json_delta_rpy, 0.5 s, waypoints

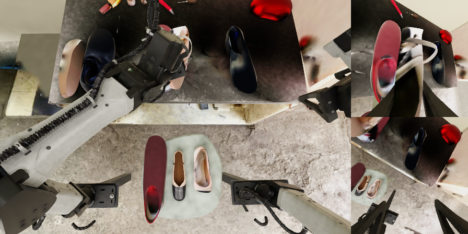R 277 -334 307, 43 11 -89, 51 -85 14, 93. L 424 -3 174, 66 -29 -70, 6 -90 43, 41. Camera 135 2 638, 23 -1 -97, -2 -100 1

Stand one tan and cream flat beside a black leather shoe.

{"right": {"position": {"x": 41.0, "y": 56.0, "z": -2.7}, "rotation": {"roll": -13.7, "pitch": -13.8, "yaw": 40.2}}, "left": {"position": {"x": -51.7, "y": 61.8, "z": 77.8}, "rotation": {"roll": -11.4, "pitch": -2.8, "yaw": -17.0}, "grip": 0.16}}
